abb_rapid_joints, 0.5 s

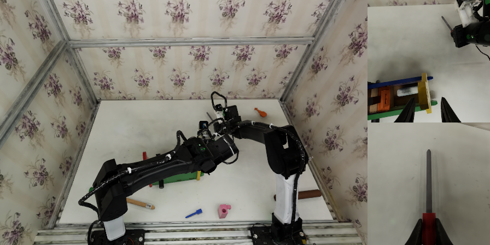R joints 17 121 78 -6 -2 -2, 510 -135 46, 63 24 -74, 35 -94 0, 17. L joints -65 102 93 -57 -40 -55, 270 -17 209, 71 0 -71, -2 -100 -2, 34. Camera -149 59 875, 64 -2 -77, -2 -100 0
T_ROB_R: MoveAbsJ [16.6,121.2,77.9,-5.5,-2.3,-2.0], vmax, fine, tool0;
T_ROB_R: g_MoveTo 16.6;
T_ROB_L: MoveAbsJ [-64.5,101.7,92.8,-57.1,-39.8,-54.7], vmax, fine, tool0;
T_ROB_L: g_MoveTo 34.0;

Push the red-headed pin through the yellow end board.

T_ROB_R: MoveAbsJ [16.6,120.9,78.2,-5.9,-2.3,-2.0], vmax, fine, tool0;
T_ROB_R: g_MoveTo 1.8;
T_ROB_L: g_MoveTo 33.6;
